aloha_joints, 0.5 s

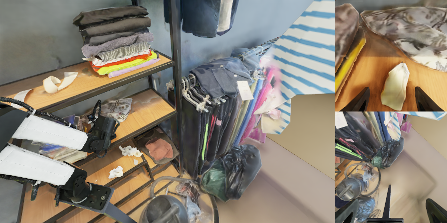R joints -12 77 99 -85 -6 -10, 274 -445 595, 46 0 -89, -1 -100 -1, 94. L joints -11 78 12 14 -47 -41, 256 474 317, 56 63 -54, 74 -68 -3, 66. Camera -85 9 840, 70 21 -68, 21 -97 -9
[-0.199, 1.357, 0.213, 0.240, -0.822, -0.719, 0.70, -0.217, 1.353, 1.726, -1.479, -0.099, -0.181, 1.00]

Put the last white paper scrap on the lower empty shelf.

[-0.123, 1.539, 0.168, 0.596, -0.736, -0.592, 0.70, -0.217, 1.353, 1.726, -1.479, -0.099, -0.181, 1.00]
